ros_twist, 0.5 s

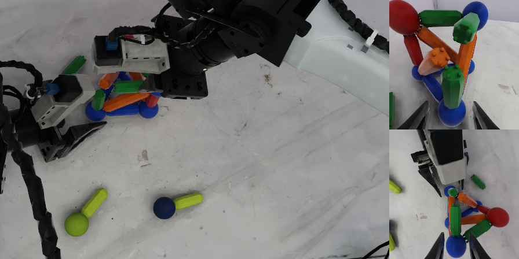R 303 68 142, 12 37 -92, 98 7 16, 30. L 304 130 24, 36 -90 -26, -93 -37 1, 54. Camera 3 201 728, 34 -30 -89, -11 -95 27

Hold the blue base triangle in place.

right_twist: {linear: {x: 0.004, y: 0.011, z: -0.031}, angular: {x: 0.02, y: -0.03, z: -0.01}}
right_gripper: {position: 0.029}
left_twist: {linear: {x: -0.002, y: -0.002, z: -0.004}, angular: {x: 0.00, y: -0.01, z: 0.00}}
left_gripper: {position: 0.012}
